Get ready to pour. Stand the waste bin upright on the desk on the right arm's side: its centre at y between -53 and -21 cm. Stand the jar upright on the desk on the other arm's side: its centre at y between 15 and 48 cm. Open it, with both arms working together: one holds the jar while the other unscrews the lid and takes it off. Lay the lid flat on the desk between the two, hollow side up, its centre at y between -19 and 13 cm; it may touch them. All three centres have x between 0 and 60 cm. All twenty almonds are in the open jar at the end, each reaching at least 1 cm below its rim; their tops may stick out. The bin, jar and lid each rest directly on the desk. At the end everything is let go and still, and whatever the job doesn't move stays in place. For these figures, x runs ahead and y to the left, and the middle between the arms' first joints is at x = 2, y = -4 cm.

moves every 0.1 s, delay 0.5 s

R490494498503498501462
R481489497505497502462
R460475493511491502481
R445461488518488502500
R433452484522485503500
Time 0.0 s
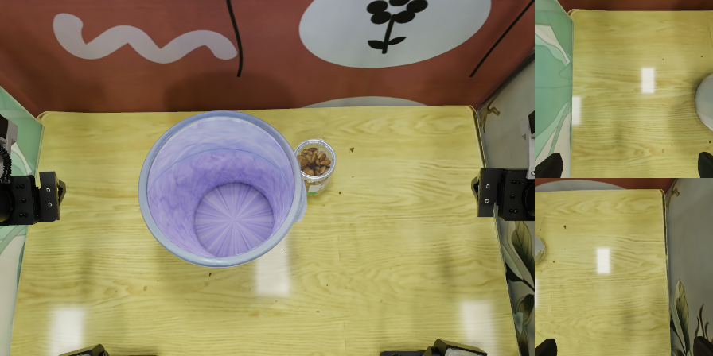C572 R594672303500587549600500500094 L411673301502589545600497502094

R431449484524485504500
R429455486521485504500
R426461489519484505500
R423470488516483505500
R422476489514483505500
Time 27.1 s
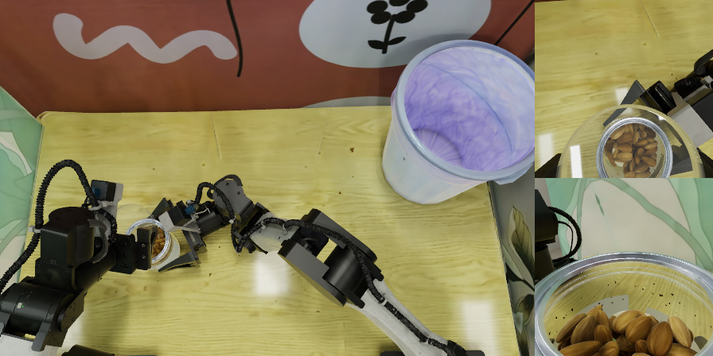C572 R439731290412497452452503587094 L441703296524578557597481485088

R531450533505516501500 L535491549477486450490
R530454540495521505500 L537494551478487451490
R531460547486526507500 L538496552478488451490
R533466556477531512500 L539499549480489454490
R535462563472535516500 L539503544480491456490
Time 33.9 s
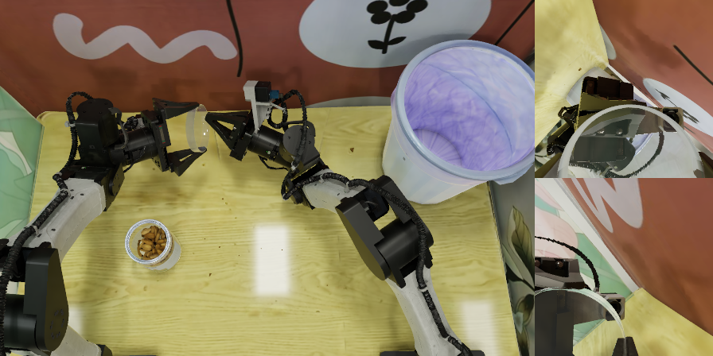C572 R469711353409484539522560577001 L472705341587526542491425565090

R536514473501496464500 L457452465501500499500
R532512468502494461500 L470454475505500500500
R532520465500494460500 L478461488507498501500
R536529463498494457500 L488475494505499501500
R541536462496494454500 L493484495
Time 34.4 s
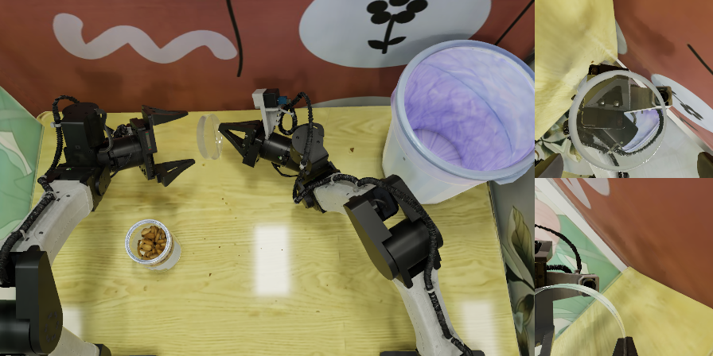C572 R477721350408500539530564571000 L464705336588528538493429570093

R545535459496494451500 L495486496
R547527459497493449500 L495485496503499500500
R545515462499492450500 L495485497503499500500
R541507463500491451500 L496486498503499500500
R533509470502492458500 L498489499
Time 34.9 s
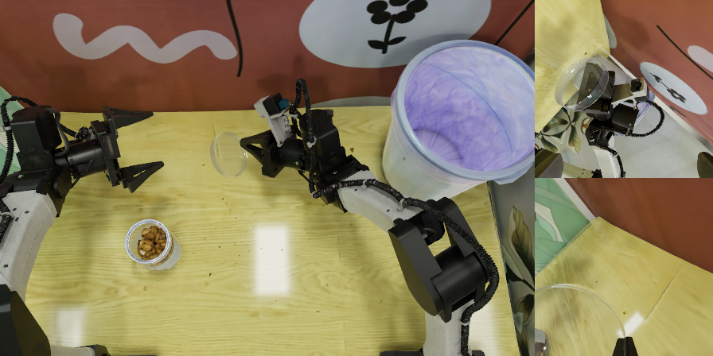C572 R489725342415539535552547572000 L454694330588526540492426567093

R526512475503492465500 L499496499
R514516486504494479500
R503519497505495491500
R503525496501496496500
R506533491498496496500
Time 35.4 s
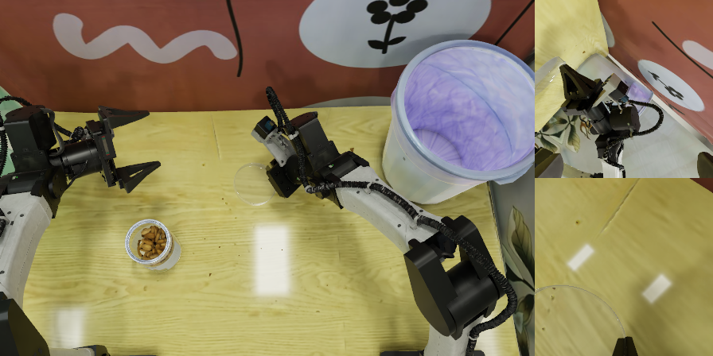C572 R503735332449581529567516573000 L453691330587526541491425565093

R507527488497496496500
R506517490498496497500
R503508493500496498500
R503506493501496498500
R503506493500496498500
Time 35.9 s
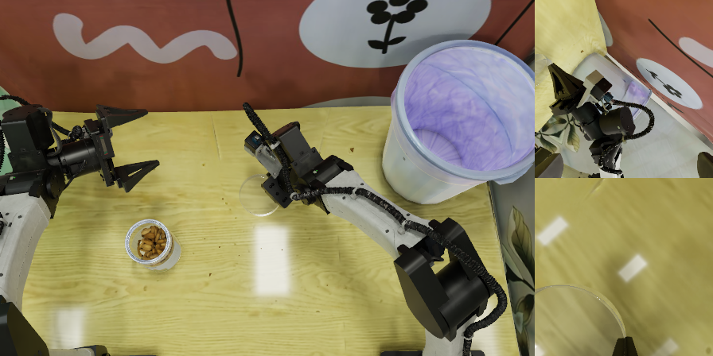C572 R505740329463588530565502576000 L453690329587526542491425565093

R504506493500496498500
R503505494500497498500
R502502495
R501500497
R502500496
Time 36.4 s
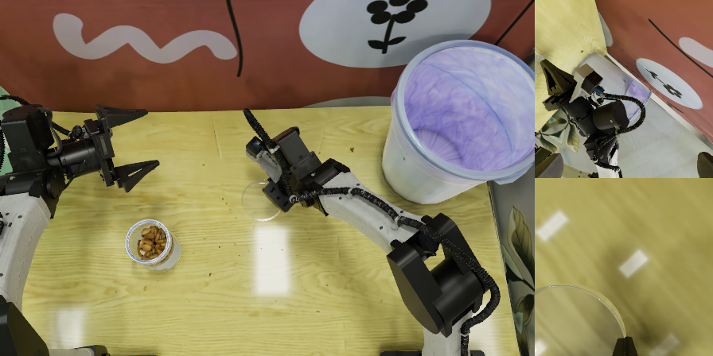C572 R506744328465589528565502576000 L453690329587526542491425565093

R502500496
R502500496
R502500496
R502500496
R502500496
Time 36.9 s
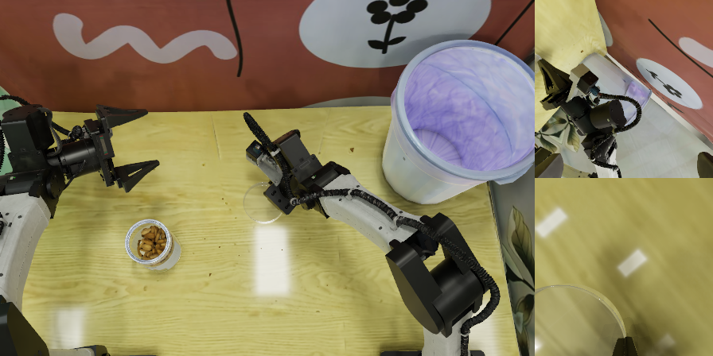C572 R506745327465590528563501578000 L453690329587526542491425565093

R502501497
R502500498
R502500498
R501500498
hold
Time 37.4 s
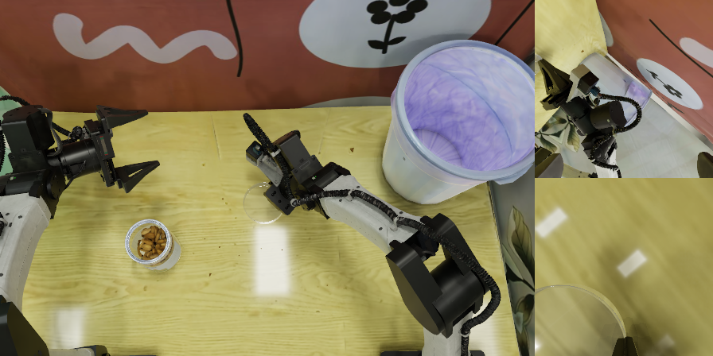C572 R506745327465589528563501578000 L453690329587526541491425565093

R501500499499500500540
R501500499499500500540
R505491495497500498540
R505480495497501498540
R509459489499501499540
R509437487502501502527
R503433495507500506511
R498443501509500507500
R496469504506500505500
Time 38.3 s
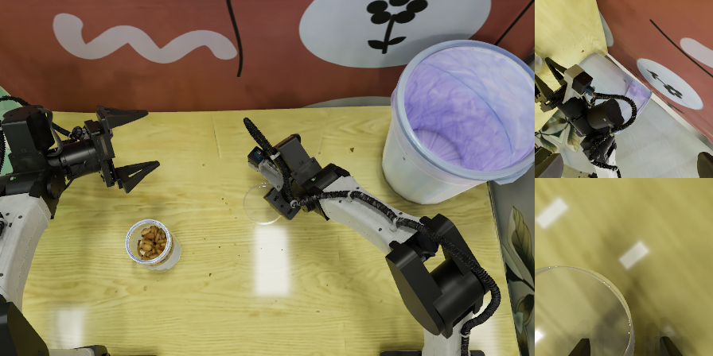C572 R509747323469592522563502578058 L453690329587526541491425565093

R496486505503501503500
R496492507502501503500
R495491508503501503500
R495491508503501503500
R495491509503501503500
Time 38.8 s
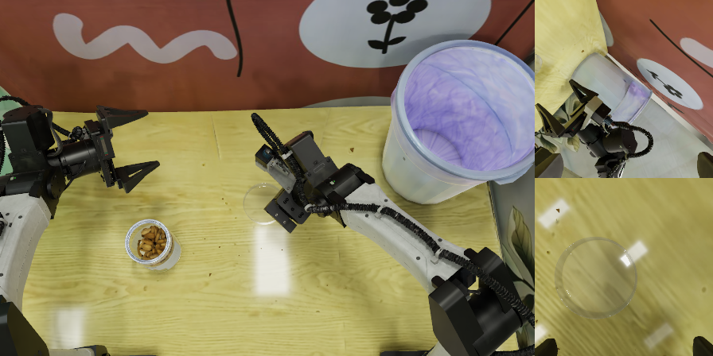C572 R512729318468591525562501578093 L453690329587526541491425565093

R495491509503501503500
R495491508503501503500
R495492507503501503500
R496494506502501502500
R497495505502501502500
R497496505
R498499503
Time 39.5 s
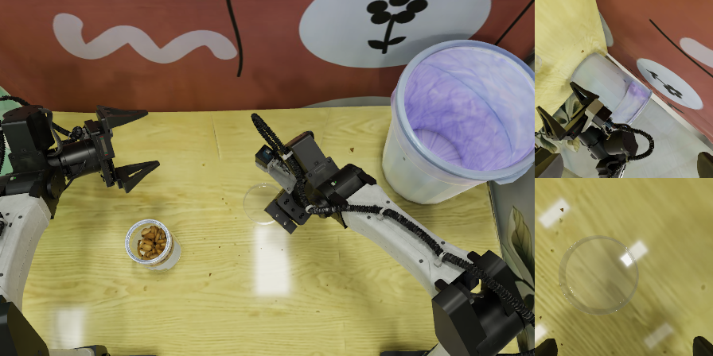C572 R512728318468591525562501578093 L453690329587526541491425565093

hold
hold
hold
hold
hold
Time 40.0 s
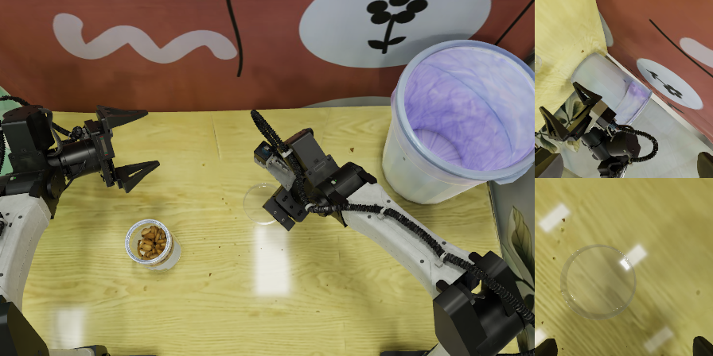C572 R511727319466590526563501578093 L453690329587526541491425565093

hold
hold
hold
hold
hold
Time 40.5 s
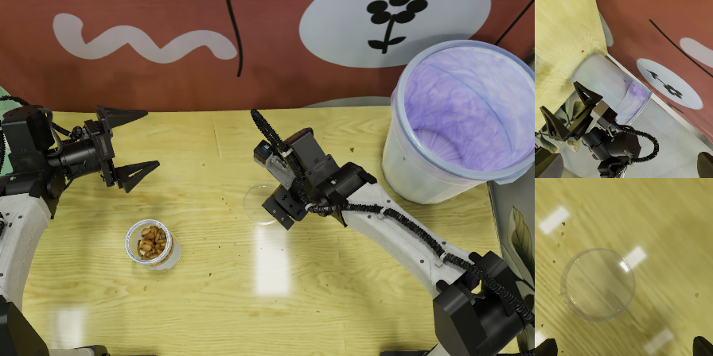C572 R511726320466590527563501578093 L453690329587526541491425565093

hold
hold
hold
hold
hold
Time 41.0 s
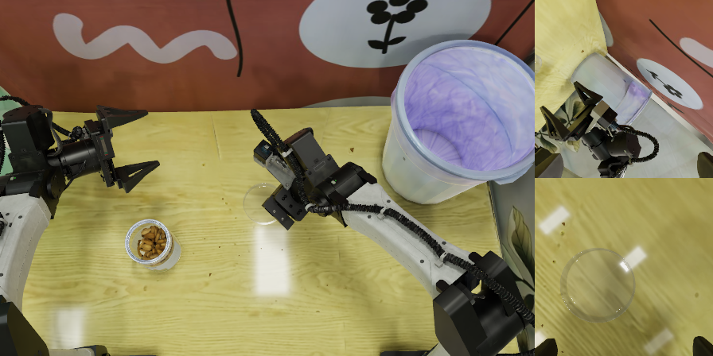C572 R511726320466590527563501578093 L453690329587526541491425565093

done
